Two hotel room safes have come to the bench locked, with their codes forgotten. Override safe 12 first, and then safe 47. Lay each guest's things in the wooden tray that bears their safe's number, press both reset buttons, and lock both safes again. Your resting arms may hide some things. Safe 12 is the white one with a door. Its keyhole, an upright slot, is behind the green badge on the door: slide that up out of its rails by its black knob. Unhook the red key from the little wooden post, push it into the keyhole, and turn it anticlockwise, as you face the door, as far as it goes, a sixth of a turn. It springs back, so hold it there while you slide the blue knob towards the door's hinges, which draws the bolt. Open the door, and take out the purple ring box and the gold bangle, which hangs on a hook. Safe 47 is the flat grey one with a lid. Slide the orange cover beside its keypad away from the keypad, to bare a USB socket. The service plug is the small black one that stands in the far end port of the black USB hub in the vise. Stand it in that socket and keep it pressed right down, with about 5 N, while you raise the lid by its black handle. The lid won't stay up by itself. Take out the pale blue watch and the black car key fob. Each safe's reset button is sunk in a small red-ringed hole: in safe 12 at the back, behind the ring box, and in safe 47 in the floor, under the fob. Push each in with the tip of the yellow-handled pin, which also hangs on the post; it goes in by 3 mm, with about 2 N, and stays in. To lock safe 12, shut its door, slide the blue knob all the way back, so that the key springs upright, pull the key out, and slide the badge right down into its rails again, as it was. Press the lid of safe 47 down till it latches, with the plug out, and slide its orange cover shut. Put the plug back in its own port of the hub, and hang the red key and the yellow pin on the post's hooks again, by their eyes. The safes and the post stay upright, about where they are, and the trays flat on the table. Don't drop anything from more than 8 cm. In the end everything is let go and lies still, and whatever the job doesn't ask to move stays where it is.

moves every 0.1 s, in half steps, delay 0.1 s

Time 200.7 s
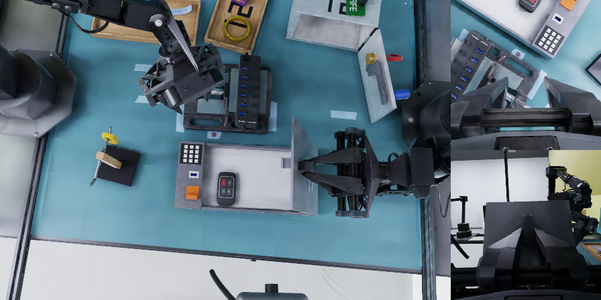C578 R534643273406466505505500600014 L486670306520591462412499453051

L544504426500532496500
L542510424500532496500
L537510433500528498500
L535514433500528498500
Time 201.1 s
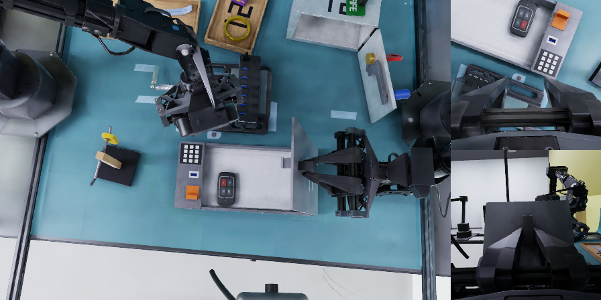C578 R534643273406466505505500600014 L492673294512591459405499470051

L534518431500530496500
L531516433500528496500
L527514440500524496500
L524510448500520496500
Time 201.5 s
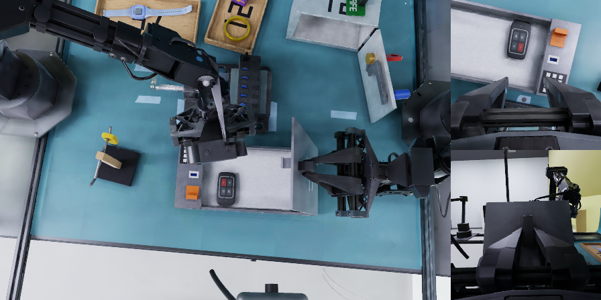C578 R534643273406466505505500600014 L496677283505591458401499486051

L522506456500518496500
L521500462500516496500
L517500468500514496500
L514496477500510496500
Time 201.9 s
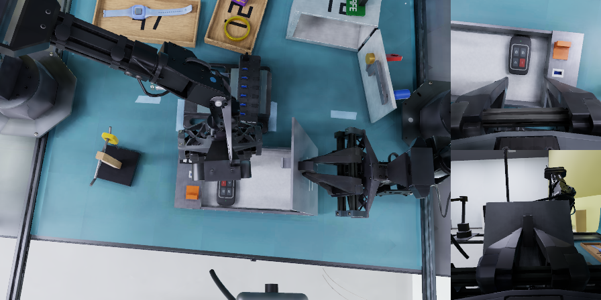C578 R534643273406466505505500600014 L498680277501591458400499495051

L514494481500508496500
L514496479500508496500
L514496479500508496500
L514494475500510496500
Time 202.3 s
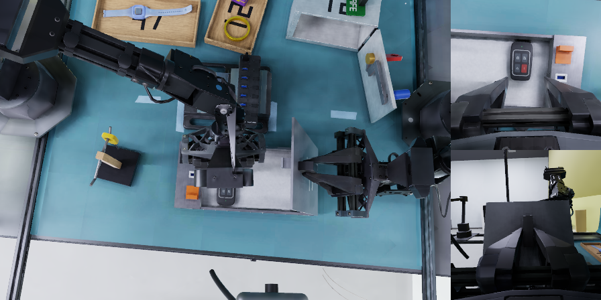C578 R534643273406466505505500600014 L499681275499591458400499499051

L512496477500510496500
L511492483498508496500
L509490487498504496500
L511490491
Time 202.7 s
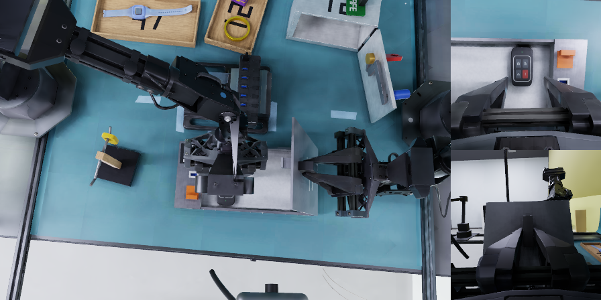C578 R534643273406466505505500600014 L500682273497591458400498503051

L509488491
L509488491
L509488491
L505492494
L504494496
